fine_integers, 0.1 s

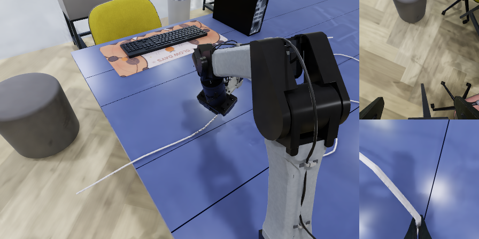R 440 -434 61, 26 -32 -91, -83 -56 -4, 4. L 272 442 323, 47 0 -88, -2 -100 0, 92. Camera -26 -204 565, 66 -14 -74, -21 -98 0
43979,-43438,6137,25746,-13860,5742,389,27218,44201,32259,30457,-284,7690,9218

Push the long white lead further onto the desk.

44431,-47145,7018,26043,-13395,6381,8,27233,44200,32284,30453,-289,7712,9220
